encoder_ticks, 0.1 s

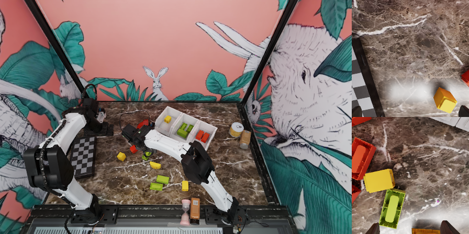R joints 58 129 116 -66 22 66, 310 70 110, 40 -5 -91, -18 -98 -3, 56. L joints 3 96 82 -63 0 2, 358 324 152, 22 1 -98, 3 -100 0, 91. Camera -118 -61 887, 63 -1 -77, 0 -100 1
2706,3513,3367,1298,2298,2803,56,2086,3145,2984,1336,2048,2069,91

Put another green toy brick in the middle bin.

2750,3588,3456,1229,2336,2946,56,2086,3145,2984,1336,2048,2069,91
